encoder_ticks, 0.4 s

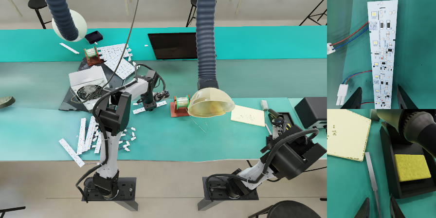R joints -59 91 26 18 -24 -48, 237 -515 24, 68 -32 -65, -13 -94 32, 26. L joints -20 126 95 -49 -2 50, 435 110 18, 19 -1 -98, -92 -35 -17, 46. Camera -146 25 842, 56 1 -83, 0 -100 -1
1378,3083,2348,2252,1772,1496,26,1817,3484,3128,1493,2021,2616,46

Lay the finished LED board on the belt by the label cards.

1378,3096,2350,2255,1771,1494,25,1813,3486,3127,1494,2019,2613,46
